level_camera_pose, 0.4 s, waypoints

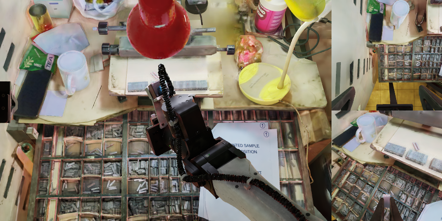R -22 666 353, -44 61 66, 86 7 51, 8. L -324 515 304, -1 89 45, 100 0 1, 94. Camera 824, 0 87 49, 100 0 0
R494666338456561566586507551008 L419629326499589545600500501094

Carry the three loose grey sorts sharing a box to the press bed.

R499652368440538570574493567000
